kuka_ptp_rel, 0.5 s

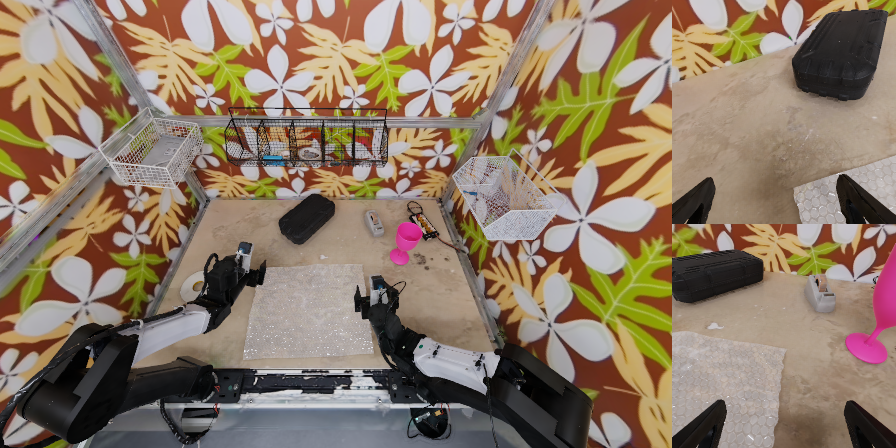R joints 48 65 6 34 39 13, 258 -171 96, 93 11 -34, 14 -99 5, 83. L joints -17 76 20 30 -12 7, 351 232 106, 90 -7 -44, -17 -96 -21, 87. Camera -47 -56 796, 63 0 -78, 0 -100 0

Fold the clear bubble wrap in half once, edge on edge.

R: PTP_REL {A1 18.74, A2 0.76, A3 4.90, A4 -21.12, A5 12.74, A6 20.02}
R: GRIP(58.1)
L: PTP_REL {A1 -3.37, A2 5.03, A3 11.64, A4 -16.88, A5 4.12, A6 7.99}
L: GRIP(74.5)
